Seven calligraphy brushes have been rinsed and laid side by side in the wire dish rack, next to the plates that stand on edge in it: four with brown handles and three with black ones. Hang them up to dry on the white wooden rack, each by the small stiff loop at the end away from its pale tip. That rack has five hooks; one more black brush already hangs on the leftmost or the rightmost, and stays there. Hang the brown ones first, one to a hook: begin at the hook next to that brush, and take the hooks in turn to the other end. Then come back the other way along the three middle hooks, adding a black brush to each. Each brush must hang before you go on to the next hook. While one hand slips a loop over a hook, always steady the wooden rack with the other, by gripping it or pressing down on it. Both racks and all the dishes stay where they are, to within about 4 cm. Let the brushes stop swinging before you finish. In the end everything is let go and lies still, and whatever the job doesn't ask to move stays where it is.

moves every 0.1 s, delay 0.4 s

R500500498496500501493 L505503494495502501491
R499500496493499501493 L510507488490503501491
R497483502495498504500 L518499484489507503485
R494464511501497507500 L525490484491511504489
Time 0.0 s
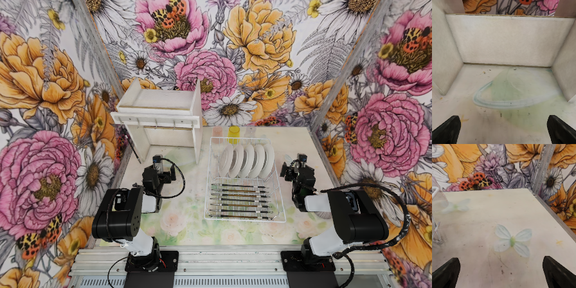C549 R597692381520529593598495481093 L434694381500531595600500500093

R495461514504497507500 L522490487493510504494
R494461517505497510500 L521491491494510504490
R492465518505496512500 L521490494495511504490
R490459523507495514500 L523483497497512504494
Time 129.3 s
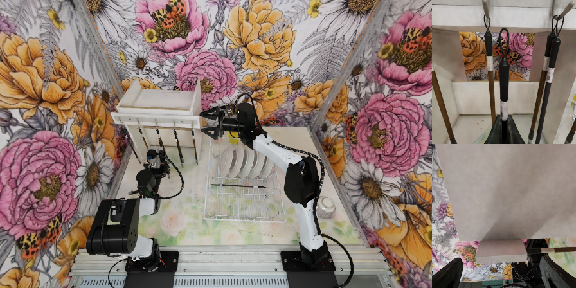C549 R482635396401502515502600499087 L438666383508493599600500492006

R493500499 L494466504513498501496
R495499499 L494467502513498501496
R496497498 L494467502512499501496
R496497498 L495467501512499501496
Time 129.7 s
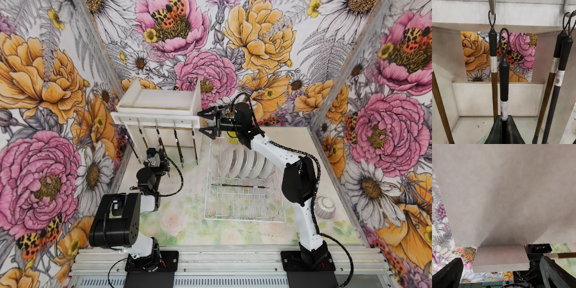C549 R480635396401502514502600499087 L437666385507492599600499492006

R496496498 L495466501512499501496
R496497498 L496469500512499501496
R497497498 L498476499509499501496
R499497499 L499484498506500501496
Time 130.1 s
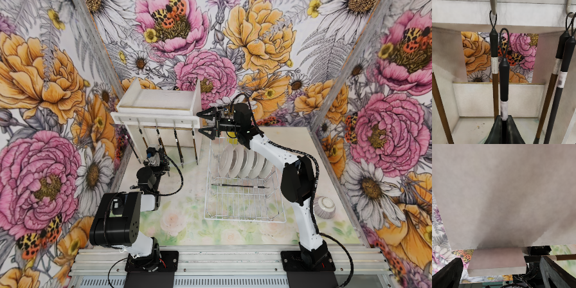C549 R479636397401502514502600498087 L437665386507492599600499493006

R500498500 L500491498503500501496
R501498501 L500495499
L500497499
hold
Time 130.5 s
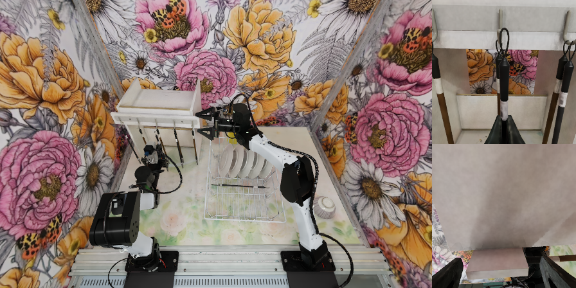C549 R478635396401502514501600498087 L436659386506484598600500494006

hold
hold
L501502500
L501502500
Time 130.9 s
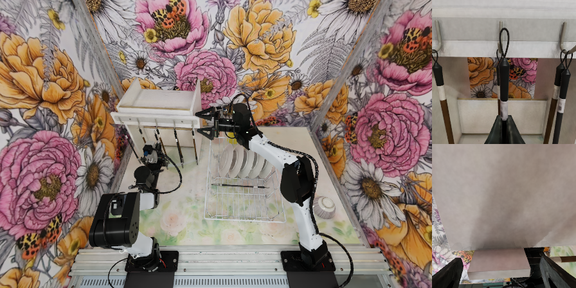C549 R478635396401501515501600498087 L435657386506481598600500494006

L501502500
L501502500
L501503501
L501503501
L501503501
L501503501
L501503501
L501503501
R500500499500500499464 L500503503
R500500499500500499464 L500503505
R500500500500500499481 L499504506
R500502500500500499493 L499506508
R500501499500500499493 L498508508
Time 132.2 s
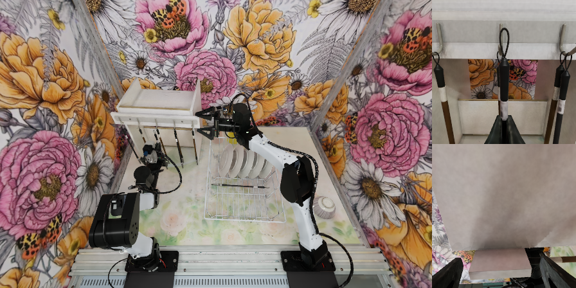C549 R478635396401501515501600498079 L435657386506481598600500494006

R500502499500500499493 L498507508
L498505506
L498504504
L498502502
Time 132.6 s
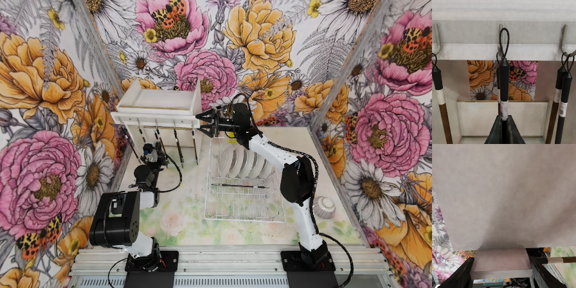C549 R478634396401501515501600499060 L435656387506481598600500494006

L498501501
L498501501
L498501501
hold
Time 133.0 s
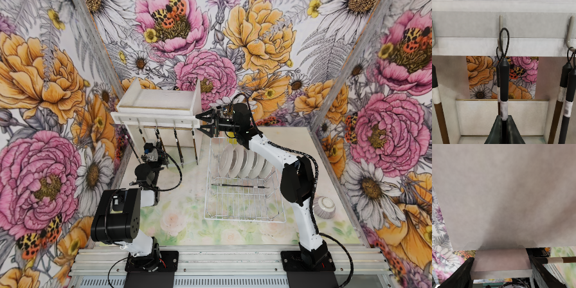C549 R478634396401501515501600499060 L435658389506482598600500494006

hold
L500497500
L500498500
hold
hold
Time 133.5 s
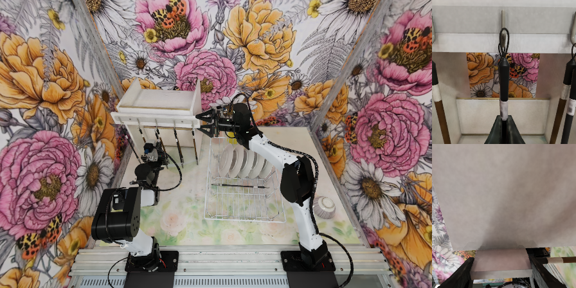C549 R478635396401501515501600499060 L435659389506483598600500494006

hold
hold
L500501503
L499501506
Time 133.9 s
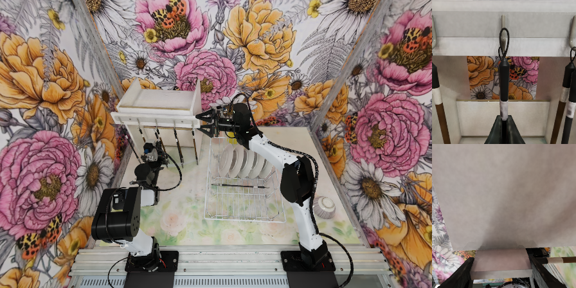C549 R478635396401501515501600499060 L435658389506481598600500494006

L500500505
L500503504499499499496
L500505503498499499496
L500506503
L500506504
L501507504498500500496
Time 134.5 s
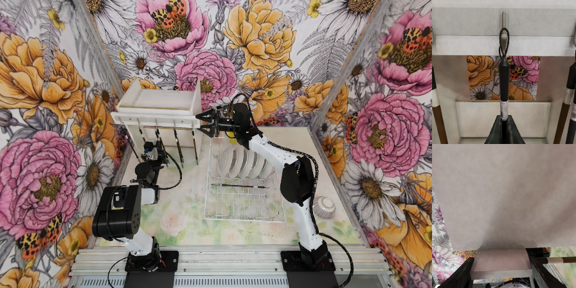C549 R478635396401501515501600499060 L435658391506482598600500494006

L501505505
L501503506
L501502504
L501502502
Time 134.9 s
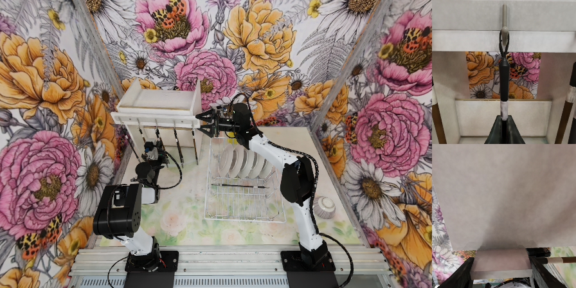C549 R478635396401501515501600499060 L435659391506483598600500494006

hold
hold
hold
hold
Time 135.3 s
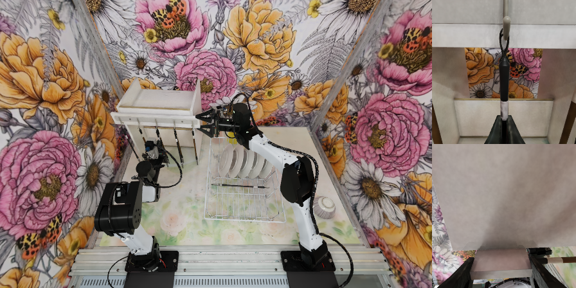C549 R478635396401501515501600499060 L435660393506483598600500494006

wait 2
L500501500499499500514
L499501499499499500513
L502504489497500501510
L505507480496502503500
R500501501499500500527 L516513472493505507500
R500501500499500500527 L526518469491508510500
R500498500499500501518 L537521472489512513500
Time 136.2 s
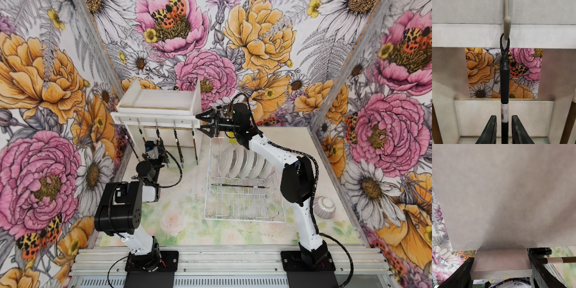C549 R478635396401501515501600499060 L434660393506483598600500494017

R499489500501500504500 L543525475487514514500
R510487499502499505500 L544527478487515515500
R521484497503499505500 L544529479486515516500
R533485493503498504500 L543531479486515516500
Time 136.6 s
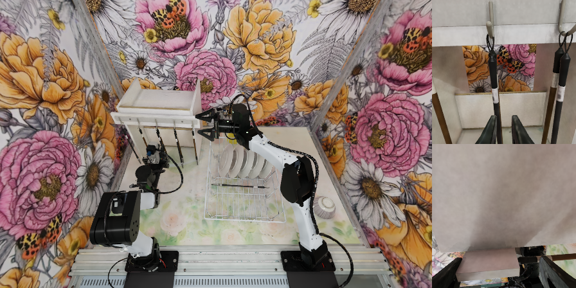C549 R478638396401505515505600497086 L438661386510487599599506491017

R545485493503498503500 L542531479486515516500
R550485495503499503500 L542531479486515516500
R549485494503499503500 L541531479486514517500
R543479490505499504500 L541528480488514517500
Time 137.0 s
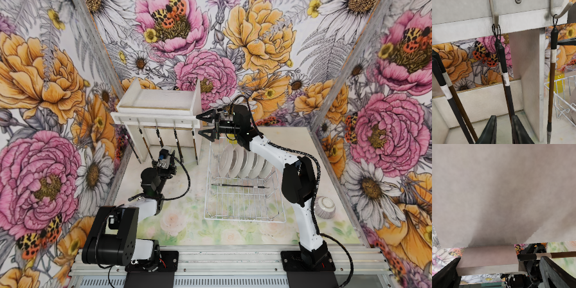C549 R480638395401504514503600498086 L452663380525496597595518476017

R538475487507498505500 L540522482489514516500
R533473488508498505500 L538517485491513516500
R530475490507498505500 L537513485492513516500
R526478493506498504500 L536513485492513516500
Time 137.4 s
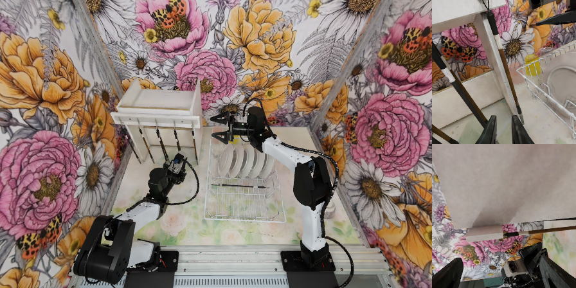C549 R495641395401506515505600493087 L466670374540511591587528459017

R523481493506498504500 L535514485492512516500
R519481494506499503500 L535515485492512516500
R517482493505499503500 L535519485491512516500
R515481494505499503500 L535523485490512517500
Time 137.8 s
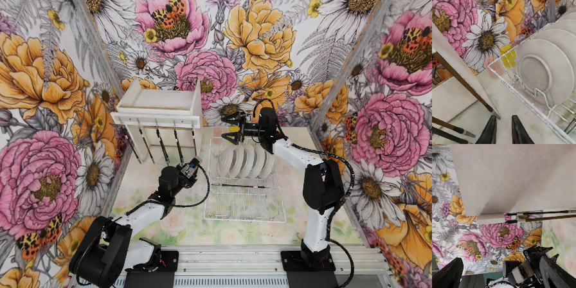C549 R506639392401505515504600494087 L480674369551525582574537443017

R514481494506499503500 L534524485490512517500
R513482495506499503500 L534523485490512517500
R512483496505499503500 L533523485490512517500
R511483496505499503500 L532523485490512517500
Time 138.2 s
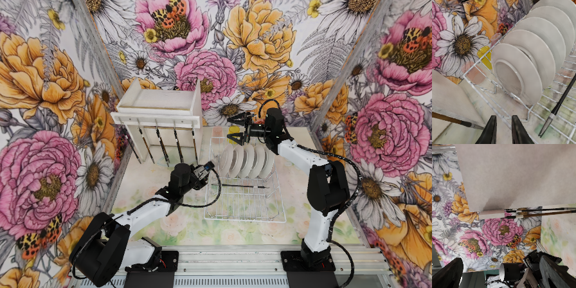C549 R511639391401504515503600493087 L493676365559536573559543432017

R511483496505500503500 L532524484490512518500
R511483496505500502500 L531524483490512518500
R511482496505500502500 L530525483490512519500
R509482497505500502500 L529526484490511519500
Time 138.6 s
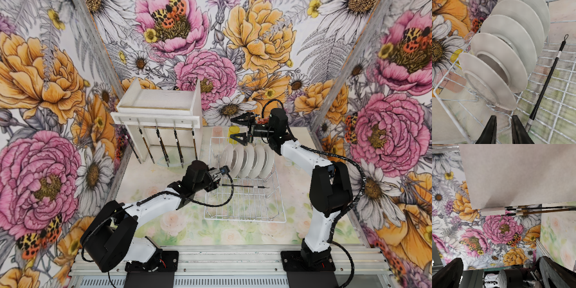C549 R515639391401504515503600494087 L506680361562550561542545421017

R507485497505500502500 L528527484490510520500
R504487497504500502500 L525527486491509519500
R503487497504500502500 L522526487492508519500
R503486497505500502500 L517524490493506517500
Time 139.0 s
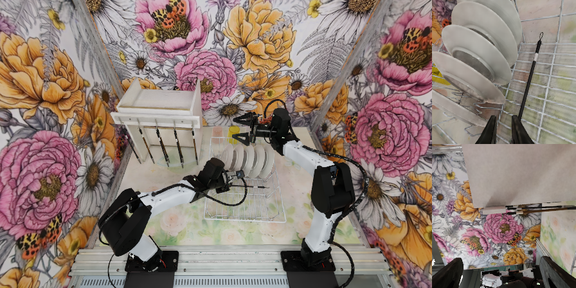C549 R517638390401503515502600494087 L519685358561562549523545414017

R503485498505500502500 L514522492493505516500
R503486498505500502500 L510520493494503515500
R502490499503500502500 L507519494495502514500
R501494500 L504519494495501512500
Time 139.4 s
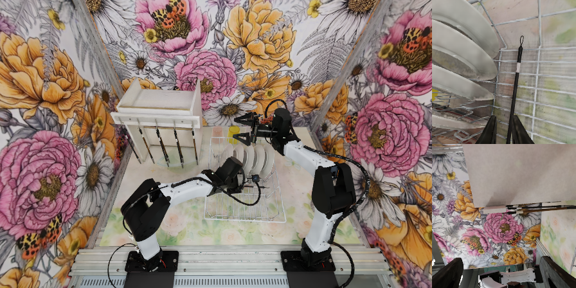C549 R518638390401503515502600494087 L531690355556574539508542410017

L502519494496500512500
L500517495496500511500
L499515496497500510500
R500502501 L497514496497499510500
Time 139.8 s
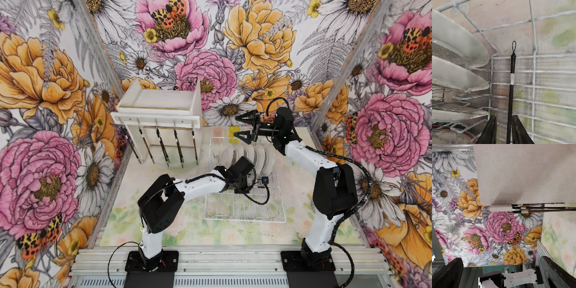C549 R518634389401501515501600498087 L538694355549580535500540408017

R500502501 L496515496497499509500
L496515496496499510500
L496515496496498509500
L497514497497498509500
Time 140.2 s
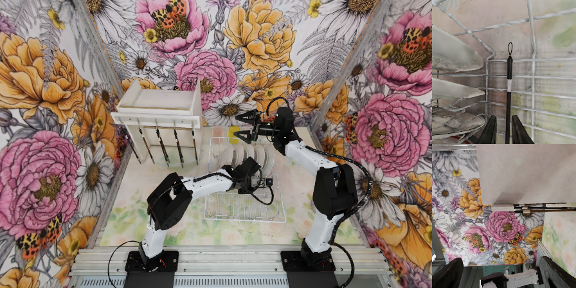C549 R518634389401500515500600498087 L541697356544583534497539408017

R500502501 L497513496497498508500
R500502501 L496512495497499506500
L494510494497499505500
L493509494497499505500
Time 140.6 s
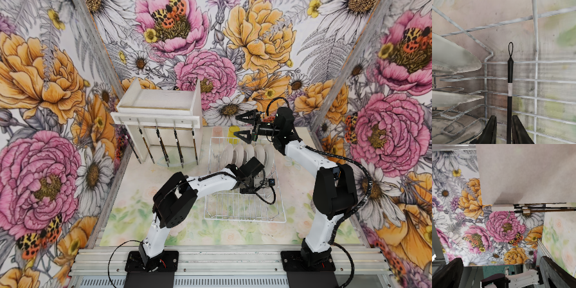C549 R518634389401500515500600498087 L542699357540585534496539408017

L492508494497499505500
L493508494497499505500
L493508494496499504500
L494507495497499504500
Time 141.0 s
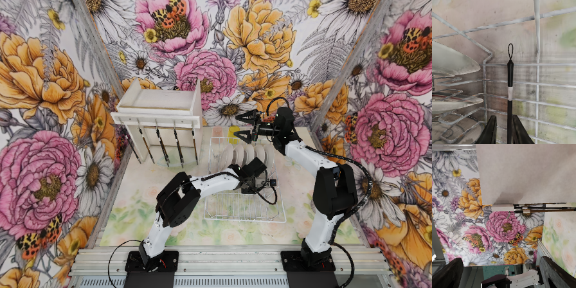C549 R518634389401500515500600498087 L543700357538586535495540408017

L496505496497499502500
L498502498
hold
hold
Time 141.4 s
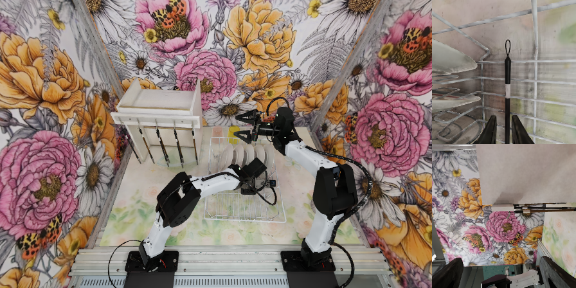C549 R518634389401500515500600498087 L542701356536587534494538408017

hold
hold
hold
L500503501500499501500
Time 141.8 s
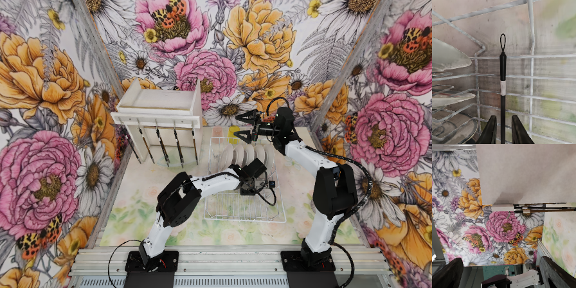C549 R518634389401500515500600498087 L541702356534588533494537407017

L499506501500499503500
L499509503500498505500
L498511503501498506500
L498510504501498506500
L498510503501498506500
L498509504501498506500
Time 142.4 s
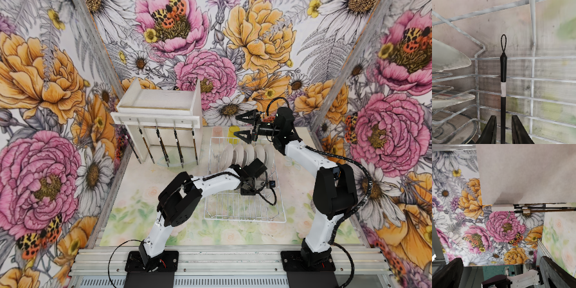C549 R518634389401500515500600498087 L542703356533589532495536407017

L498508504501498506500
L498508503501498506500
L498507502501498505500
L497507502501498505500
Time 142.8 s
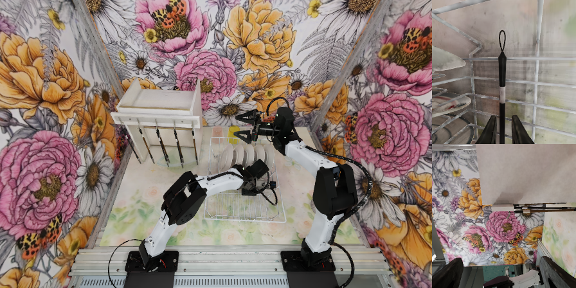C549 R518634389401500515500600498087 L542706357529590532494535407017

L497506501501499504500
L498505502501499504500
L499504502501499503500
L499503502501499503500
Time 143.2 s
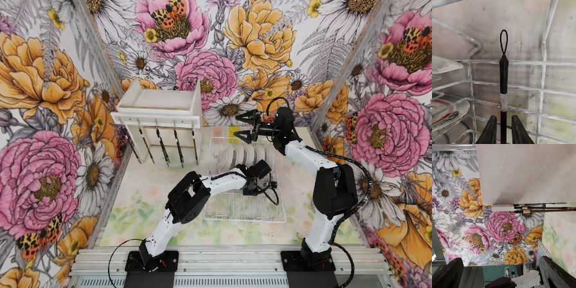C549 R518634389401500515500600498087 L543708358525591533494535407017

L498503500
L498503500
L498503500
L498503499
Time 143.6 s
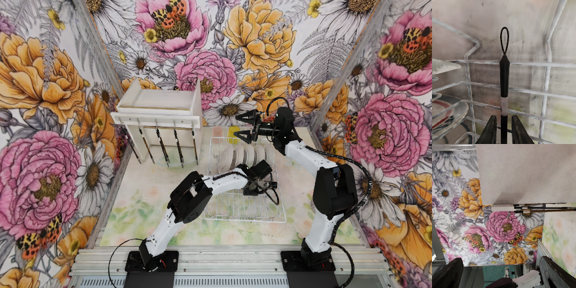C549 R518634389401500515500600498087 L543709359523591533494535407017

L499502499
L499502499
L499502499
L499502499
